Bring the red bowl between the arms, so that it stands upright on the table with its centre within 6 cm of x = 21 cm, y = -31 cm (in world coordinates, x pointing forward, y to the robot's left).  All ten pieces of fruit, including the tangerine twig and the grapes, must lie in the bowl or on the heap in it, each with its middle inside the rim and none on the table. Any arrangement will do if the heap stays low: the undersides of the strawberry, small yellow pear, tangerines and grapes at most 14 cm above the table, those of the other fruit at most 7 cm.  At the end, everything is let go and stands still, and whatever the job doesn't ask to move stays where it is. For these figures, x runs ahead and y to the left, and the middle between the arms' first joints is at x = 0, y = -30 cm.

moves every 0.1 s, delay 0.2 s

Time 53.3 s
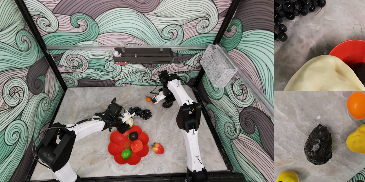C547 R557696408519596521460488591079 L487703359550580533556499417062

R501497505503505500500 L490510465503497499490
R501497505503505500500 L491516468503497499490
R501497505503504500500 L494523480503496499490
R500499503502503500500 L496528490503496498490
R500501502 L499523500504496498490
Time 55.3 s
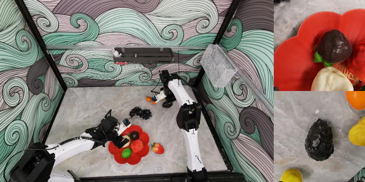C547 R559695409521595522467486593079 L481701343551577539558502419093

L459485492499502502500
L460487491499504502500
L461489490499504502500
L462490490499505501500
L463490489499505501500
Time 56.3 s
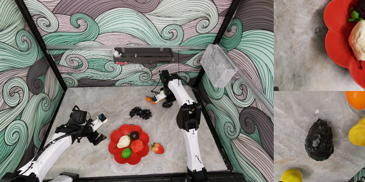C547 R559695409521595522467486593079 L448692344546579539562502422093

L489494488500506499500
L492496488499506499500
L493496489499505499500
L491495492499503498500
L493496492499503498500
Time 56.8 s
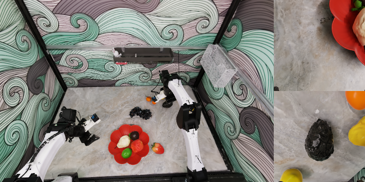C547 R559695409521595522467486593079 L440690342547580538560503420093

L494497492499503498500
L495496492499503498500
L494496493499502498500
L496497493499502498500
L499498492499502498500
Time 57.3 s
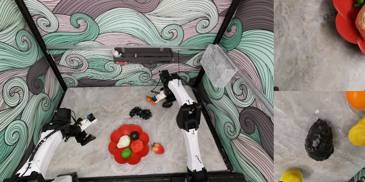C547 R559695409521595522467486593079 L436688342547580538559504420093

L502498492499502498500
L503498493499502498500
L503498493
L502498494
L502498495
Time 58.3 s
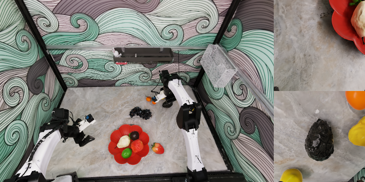C547 R559695409521595522466486593079 L435688340549579536558502418093

hold
R502511503500497500500
R504522506500494499500
R507534507500491499500
R509535509501489499500
R509530513503490500500
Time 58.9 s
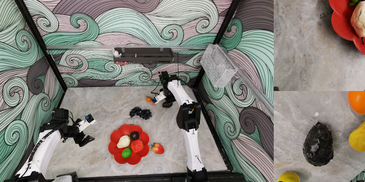C547 R559700410521595521463488592079 L435688340549579536558502418093

R509524518505492501500
R509524518505495501500
R508530514503497501500
R507535508
R506535504
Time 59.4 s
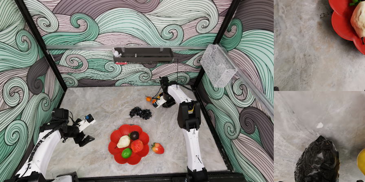C547 R561712413520595525453487587079 L435688340549579536558502418093

R505524501
R504513500
R503503498499501501460
R503499496499501501460
R503499496499501501460
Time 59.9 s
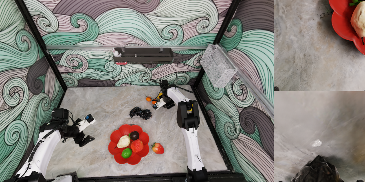C547 R562720416520595526452486587070 L435688340549579536558502418093

R503499496499501501460
R503499496499501501460
R503499496499501501460
R503486496
R502472496
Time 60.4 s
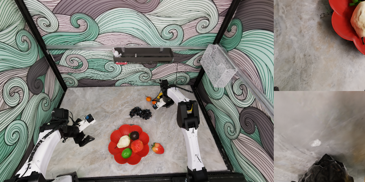C547 R562720416520595526452486587054 L435688340549579536558502418093

R497454490
R492441485
R486439474
R481436469
R483450476
R491468483
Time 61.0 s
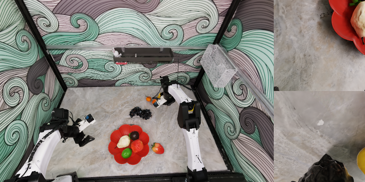C547 R560708412520595524452488587054 L435688340549579536558502418093

R500486489
R504494491498503500490
R504494493
R503494495
R502494497
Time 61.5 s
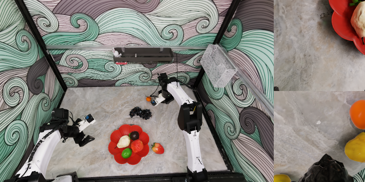C547 R556699408519595525451487586054 L435688340549579536558502418093

R501493499
R501494500
R501495501
R501497501
hold
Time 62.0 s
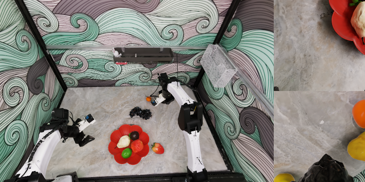C547 R556698407519595524453487587053 L435688340549579536558502418093

hold
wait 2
R489500491
R479500482
R471500474500500501490
R463498474500499502490
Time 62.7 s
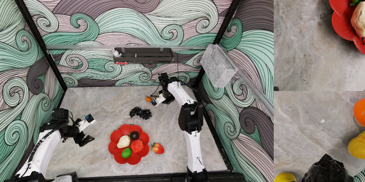C547 R556698405519595523453488588053 L435688340549579536558502418093

R461499474500499503490
R464502474500501503490
R465504472499501503490
R464504472498502504490
R463503472498501504490
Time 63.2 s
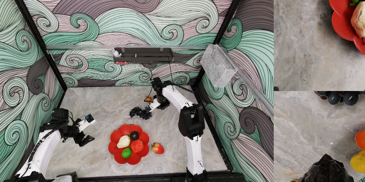C547 R544697393517596522452489587053 L435688340549579536558502418093

R463503471498501504490
R463504468497501504490
R463504467496502504490
R464504466496502504490
R465505465495502504490
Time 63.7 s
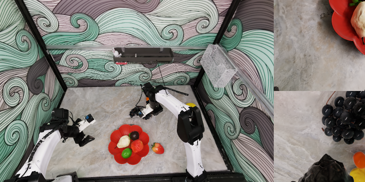C547 R531697381514597521451489587053 L435688340549579536558502418093

R466505463495502503490
R465504464495502503490
R465504463494502503490
R466505463494502503490
R467505463494502503490
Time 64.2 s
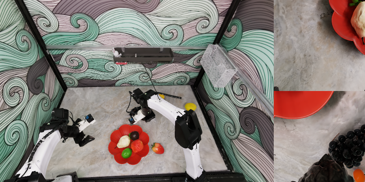C547 R517697369511598518451490587053 L435688340549579536558502418093

R467504463494502503490
R467503463494502503490
R466503463494502503490
R465502464495502503490
R464502465495502504490
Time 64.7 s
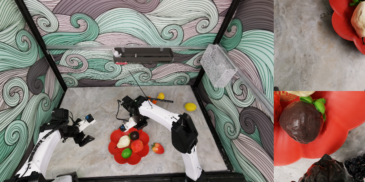C547 R504697355508599513451492587053 L435688340549579536558502418093

R463503466495502503490
R463505466494502503490
R463508466494502502490
R464514465493502501490
R465519465492502499490
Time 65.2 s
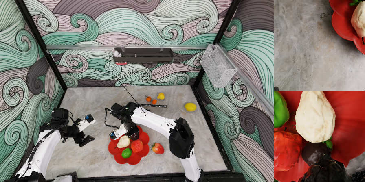C547 R491694342502599512451491587053 L435688340549579536558502418093

R465521465492502499490
R466526467492502500490
R468531467492502500490
R475541475494502500490
R479548484495502500490
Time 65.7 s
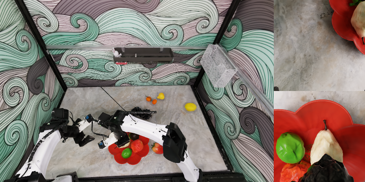C547 R478696329500600507451494587053 L435688340549579536558502418093

R486548492496501500490
R490547496497501499490
R492536497497501499490
R492527496
R494519496497500499519
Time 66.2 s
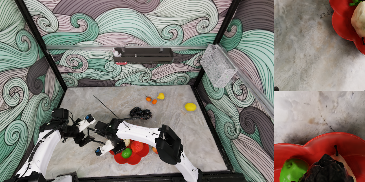C547 R474706325499600504452496588053 L435688340549579536558502418093

R497515495497500499519
R498515495497500498517
R498516495497500498500
R499499495497500498500
R499483494497499498500
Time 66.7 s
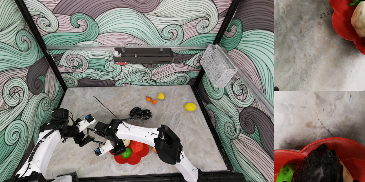C547 R473707325498600505453495588071 L435688340549579536558502418093

R510472494497505501515
R522469494497511504515
R537477492496515504508
R541483494497517506500
R538493497497518507500
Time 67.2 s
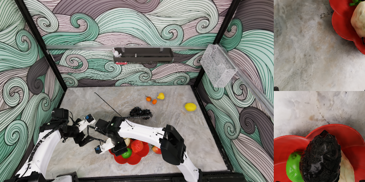C547 R477699324497600504457495590085 L435688340549579536558502418093

R534501498498518508500
R531505499498517509500
R530505499499517510500
R529503500499517511500
R529502501500517511500
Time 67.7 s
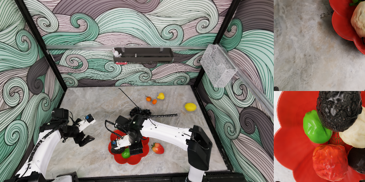C547 R498695323492600504479495598086 L435688340549579536558502418093

R529503501499517511500
R530504501499517510500
R530504501499516510500
R530504501499516510500
R531504501499516510500
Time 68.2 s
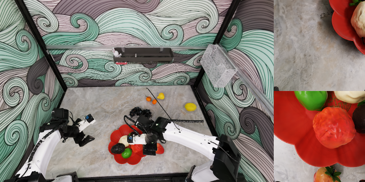C547 R515694323483598507503493600086 L435688340549579536558502418093

R531504500499515509500
R529504500499514509500
R524504500499511508500
R518504500498509507500
R508505500498504505500
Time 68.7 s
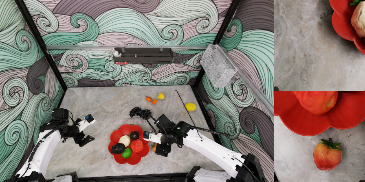C547 R532694323476596513527493596086 L435688340549579536558502418093

R506505499498503504500
R506506498497502503500
R507505498498502503500
R506505498498501503500
R505505498498500503500
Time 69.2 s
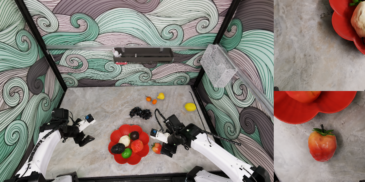C547 R538694324473595517538495592086 L435688340549579536558502418093

R504505498497500503500
R504505498497500503500
R504505497497500502500
R501505497498499502500
R498505497498498502500
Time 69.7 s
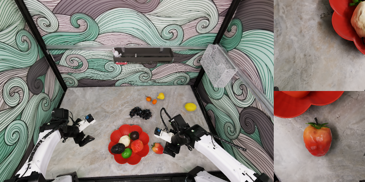C547 R542694324471594518543496590086 L435688340549579536558502418093

R496506498498498501500
R496505499498498501500
R496505499498498501500
R496505499498498501500
R496505500498498501500
R497503501
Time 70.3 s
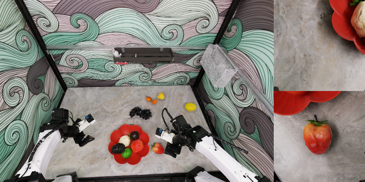C547 R543694323471594518543496590086 L435688340549579536558502418093

R498502502
R498500502
hold
hold
hold
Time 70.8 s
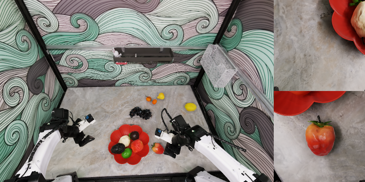C547 R542695323470594516542498591086 L435688340549579536558502418093

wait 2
R496511503500499500500
R492522506499498500500
R488533509499497500500
R484534511501496500500
R482533514503497502500
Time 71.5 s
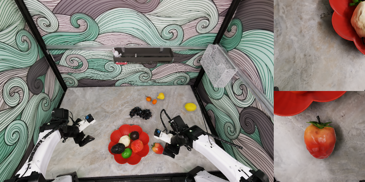C547 R542700324471595514542500591086 L435688340549579536558502418093

R481532516504498502500
R482530516504500502500
R483528514504500502500
R486522513505501502500
R489518512505502502500
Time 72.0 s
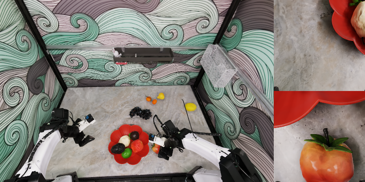C547 R537716325471595509536502593086 L435688340549579536558502418094

R492509510504502501500
R495503509503502501500
R497498507503502501460
R499495505503502500460
R500496504502502500460
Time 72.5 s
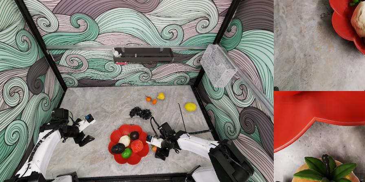C547 R533722328469594511536501593076 L435688340549579536558502418094

R501496503501502500460
R501496503502502500460
R500496503502502500460
R500485502
R501474503
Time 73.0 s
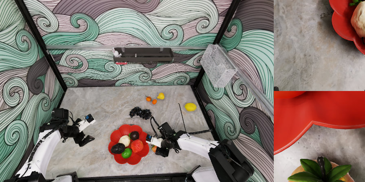C547 R533722328469594512536500593052 L435688340549579536558502418094

R498459503
R495449504
R490446501
R488449496497502497490
R494468493496502496490
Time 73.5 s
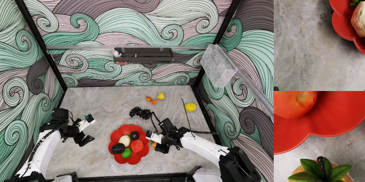C547 R531709330466593516537498593052 L435688340549579536558502418094

R502485493496503496490
R507498493496503495490
R506499496498502496490
R503498499500502497490
R502497501
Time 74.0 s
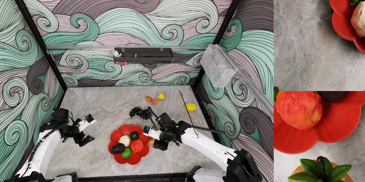C547 R528699329467594513537500593052 L435688340549579536558502418094

R501496502
R500496503
R499497502
R499498501
hold
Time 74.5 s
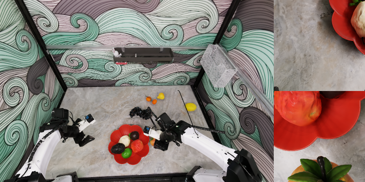C547 R529699329470594514538499592052 L435688340549579536558502418094

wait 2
R488499496499501500490
R477498491499502500490
R471499489496509498490
R472501490494518496490
R475503492492525494490
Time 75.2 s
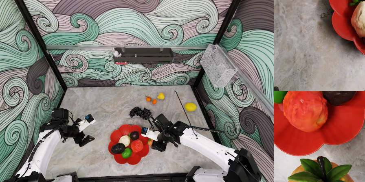C547 R524697327469594514537499593052 L435688340549579536558502418094

R477503491491528493490
R479504491491530492490
R480504491491530491490
R481506490491530491490
R481506489490530491490
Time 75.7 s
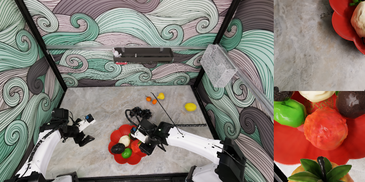C547 R510696321478597511557504582052 L435688340549579536558502418094

R482510488490530490490
R483512488490529489490
R486520489491529489490
R490525491491528489490
R497533494493522491490
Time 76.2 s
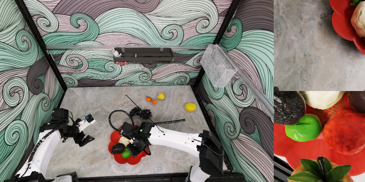C547 R498697317489599506581505559052 L435688340549579536558502418094

R501537496495515493490
R503535497497509495490
R503534497498504496490
R503527498498502497490
R504520498498501497490
